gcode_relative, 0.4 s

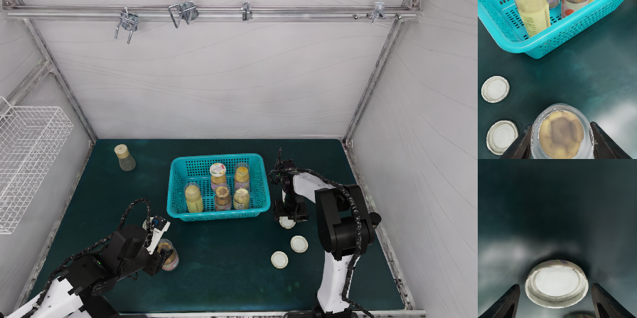R 333 -241 18, 0 -1 -100, -1 -100 1, 71. L 191 162 126, 57 -36 -74, -53 -85 0, 53. Camera -127 -50 895, 65 -2 -76, -1 -100 1

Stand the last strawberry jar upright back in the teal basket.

T1 G91 G1 X-3.9 Y-3.5 Z37.9 A0.4 B-1.5 C0.5 S71.7
T2 G91 G1 X7.2 Y-5.3 Z30.0 A-2.7 B-2.6 C0.5 S38.4
